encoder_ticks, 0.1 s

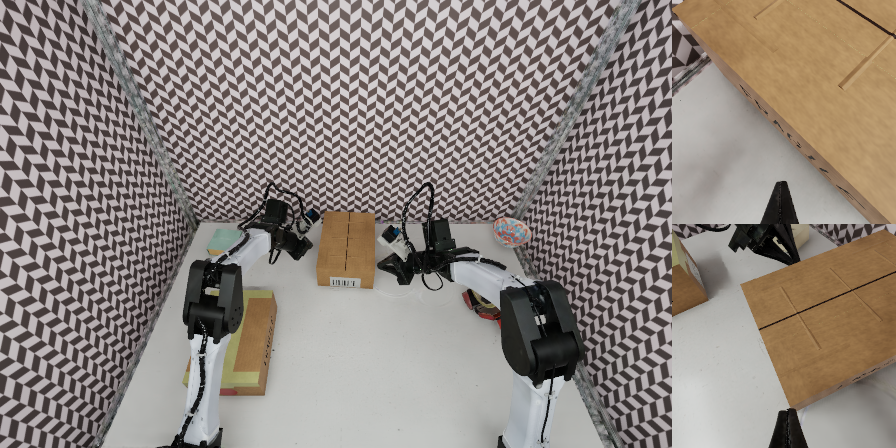R joints 13 114 81 -15 -42 -30, 456 -76 128, 31 77 -56, 89 -45 -12, 0. L joints -10 137 113 -30 24 32, 574 139 71, 45 -50 -74, -75 -66 -1, 0. Camera -91 28 856, 70 3 -72, 2 -100 -1
2201,3345,2968,1875,1564,1710,0,1938,3602,3331,1706,2326,2409,0

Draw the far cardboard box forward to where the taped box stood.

2140,3469,3024,2086,1531,1727,0,1935,3611,3337,1706,2322,2406,1
